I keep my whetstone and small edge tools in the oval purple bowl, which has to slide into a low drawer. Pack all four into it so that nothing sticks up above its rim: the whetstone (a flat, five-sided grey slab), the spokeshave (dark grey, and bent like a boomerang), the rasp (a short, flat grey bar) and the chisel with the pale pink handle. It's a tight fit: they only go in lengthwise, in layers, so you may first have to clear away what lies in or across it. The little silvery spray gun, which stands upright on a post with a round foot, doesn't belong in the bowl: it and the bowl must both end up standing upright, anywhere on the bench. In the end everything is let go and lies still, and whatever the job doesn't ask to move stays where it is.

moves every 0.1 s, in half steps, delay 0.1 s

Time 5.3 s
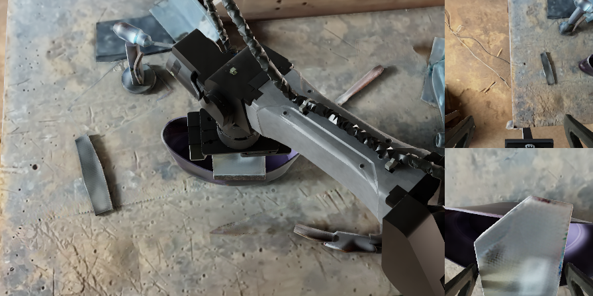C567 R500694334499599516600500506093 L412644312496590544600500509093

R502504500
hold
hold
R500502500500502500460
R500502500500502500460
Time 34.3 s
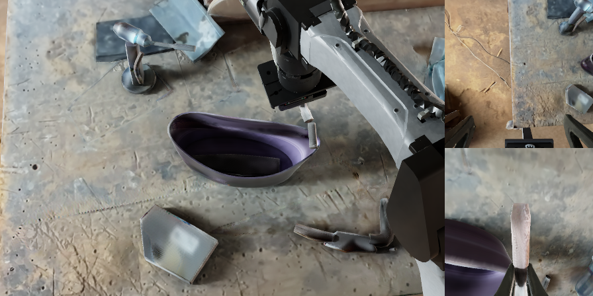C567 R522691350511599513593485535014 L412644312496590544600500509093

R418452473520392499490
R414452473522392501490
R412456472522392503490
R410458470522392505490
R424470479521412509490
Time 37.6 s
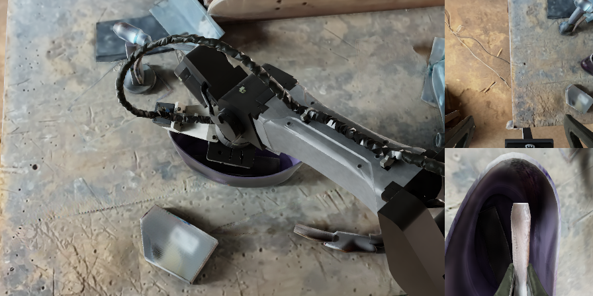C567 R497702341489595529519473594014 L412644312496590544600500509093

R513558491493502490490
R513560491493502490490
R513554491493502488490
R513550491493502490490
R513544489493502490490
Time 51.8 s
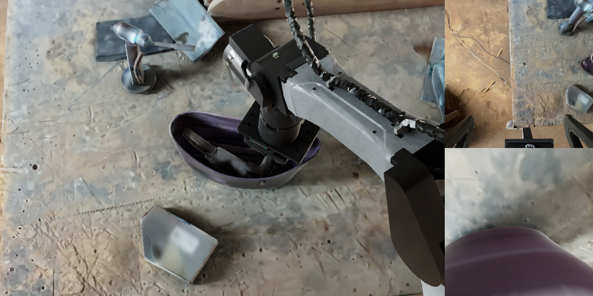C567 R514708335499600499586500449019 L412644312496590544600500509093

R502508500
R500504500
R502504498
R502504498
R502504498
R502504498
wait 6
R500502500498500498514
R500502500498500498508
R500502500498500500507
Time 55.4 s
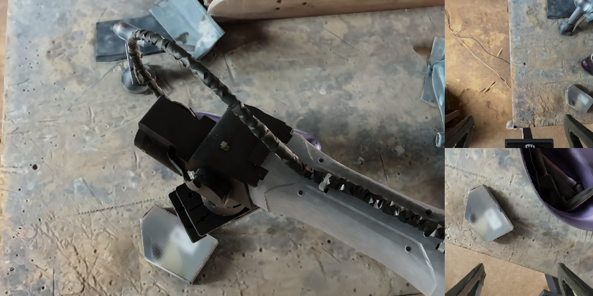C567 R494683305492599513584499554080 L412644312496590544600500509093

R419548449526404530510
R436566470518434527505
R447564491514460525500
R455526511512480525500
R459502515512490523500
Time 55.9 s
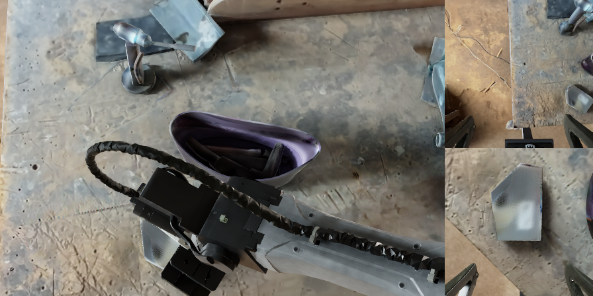C567 R488697296480597513551499586092 L412644312496590544600500509093

R467488512509494519500
R476490508505496514500
R486494503503498510500
R488494503503498510500
R490494503503498508500
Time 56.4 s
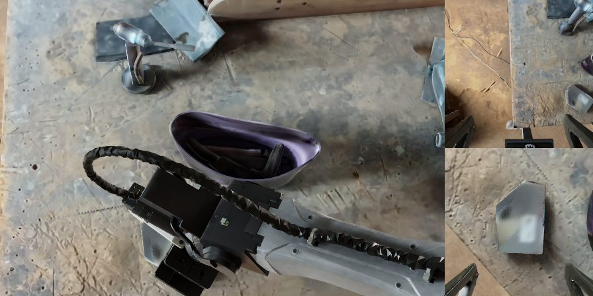C567 R484697297474595515549499587092 L412644312496590544600500509093

R494492500
R494490500
R498490500
R500492500
R502494500
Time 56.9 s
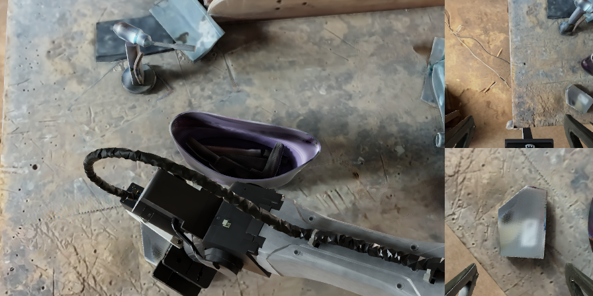C567 R483697297471594516548500588092 L412644312496590544600500509093

hold
hold
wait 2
R502528502
R502550504500500500500
R502548504
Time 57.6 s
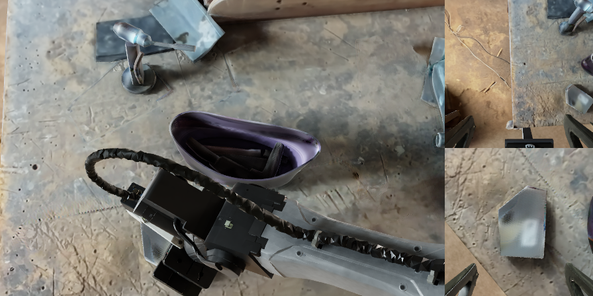C567 R483698297471594516548500588092 L412644312496590544600500509093

R494548506
R487544511
R489550511
R495552508
R495546508500500500500
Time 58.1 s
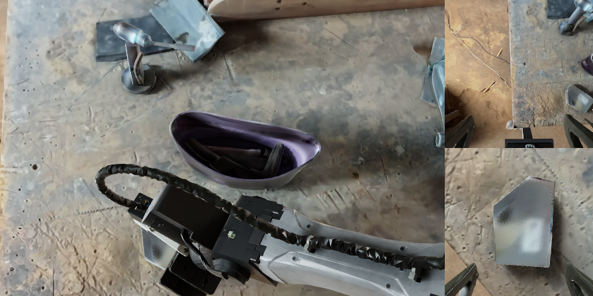C567 R484705297470594516547500588093 L412644312496590544600500509093

R495538508
R495534508
R497534508
R498536506
R498538506
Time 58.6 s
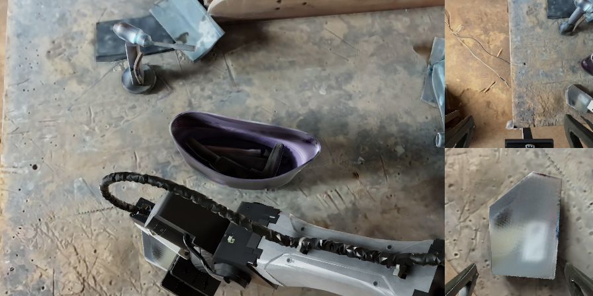C567 R483709297468593517547500588093 L412644312496590544600500509093

R500532506
R500526506
R500522506
R500520506
R502522504
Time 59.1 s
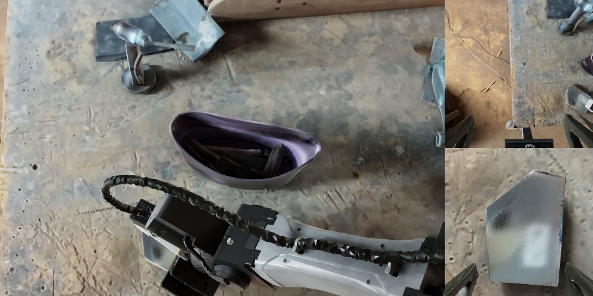C567 R483711297468593517547500588093 L412644312496590544600500509093

R502518504
R502510502
hold
hold
hold
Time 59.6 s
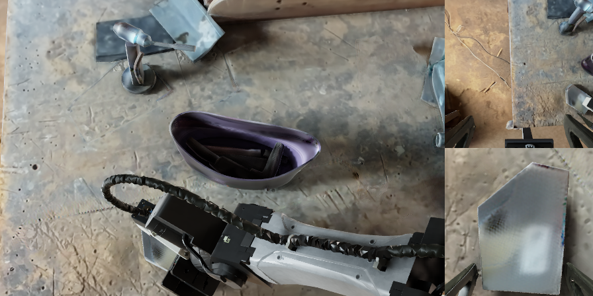C567 R483714298470594516547500588093 L412644312496590544600500509093

hold
R500500500500500500460
R500500500500500500460
R500500500500500500460
R500500498500500500460
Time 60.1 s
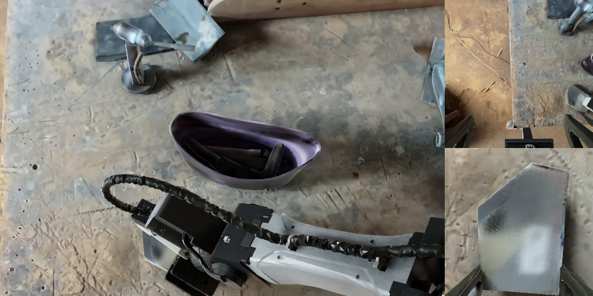C567 R483714298469594516547500588075 L412644312496590544600500509093

R500500498500500500460
R502466498
R502432500
R502374500
R498320500
R502282528504496504490
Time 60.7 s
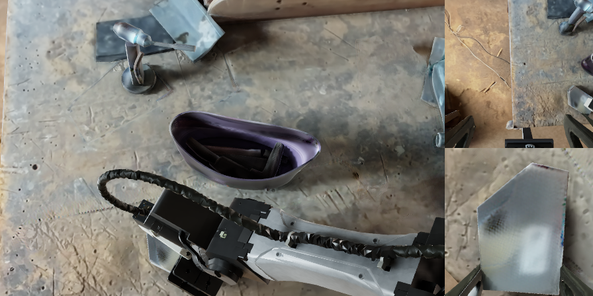C567 R485712297475596514547500588075 L412644312496590544600500509093

R510266556504490506490
R548320595499478492490
R590386617494468472490
R614456625489458455490
R622494618484452443490
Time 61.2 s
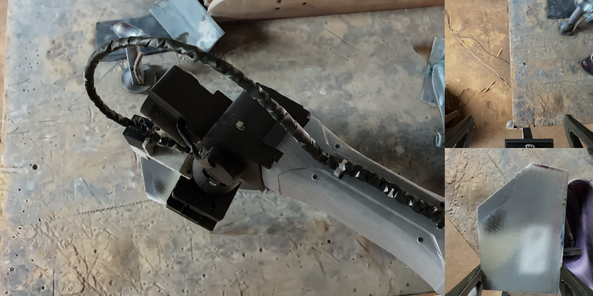C567 R490678315479597511542499591075 L412644312496590544600500509093

R602492588491452454490
R580472565500456470490
R552456527505466486490
R524450502506476494490
R508458494506484498490
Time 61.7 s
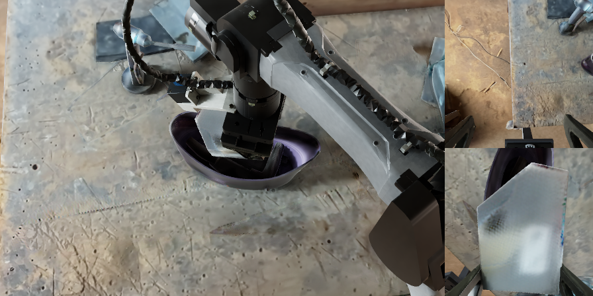C567 R507682334502600502524497597075 L412644312496590544600500509093

R501464492506490500490
R500466496506494502490
R498466496506496502490
R496468496506496504490
R496476496506498504490
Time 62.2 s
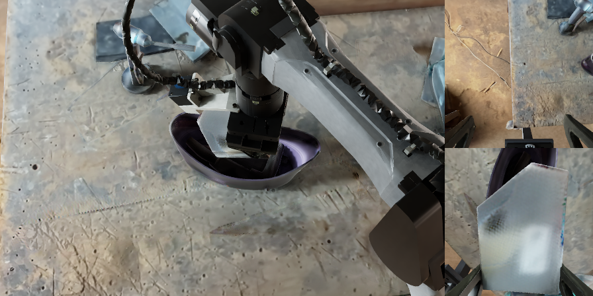C567 R508680334503600503519497598075 L412644312496590544600500509093

R500486496
R502486498
R504486498
R504488498
R502490498
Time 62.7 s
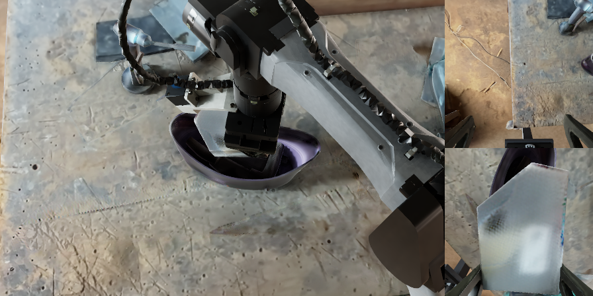C567 R507678334503600504518496598075 L412644312496590544600500509093

hold
R500506500
R500510500
R500508500
R500506502
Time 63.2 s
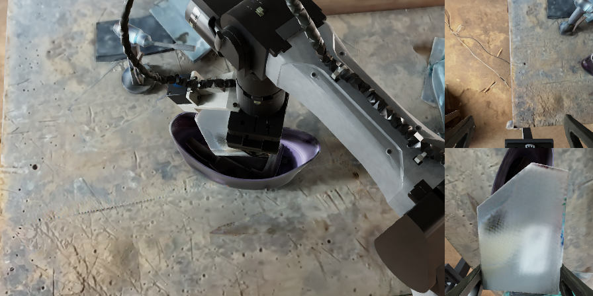C567 R507677333502600505518495598075 L412644312496590544600500509093

R500504502
R500504502
R500504502
R500504502
R500504502
R502518504496500494490
R502532504491498491490
R502554506492498493490
R500568506494498494490
R500568504
R496556506
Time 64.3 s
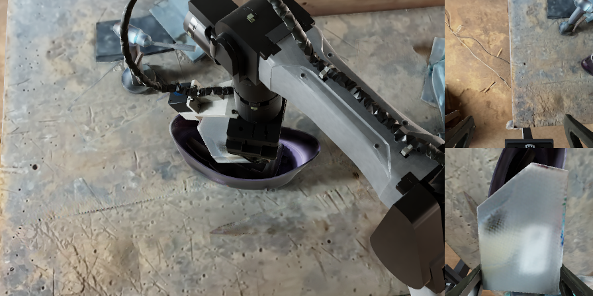C567 R508682333505600502518497598075 L412644312496590544600500509093

R493538510
R491526513504498504490
R495520510
R496516506
R498518504
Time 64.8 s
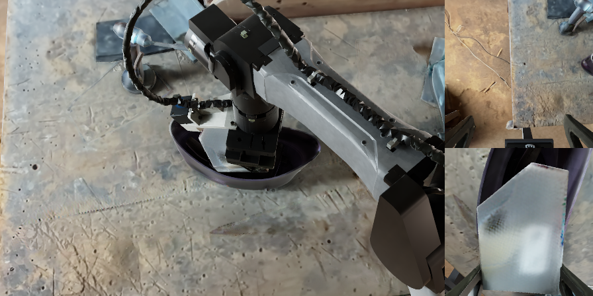C567 R507692333506600501518498598075 L412644312496590544600500509093

R500518502
R500516502
R500512502
R500506502
hold
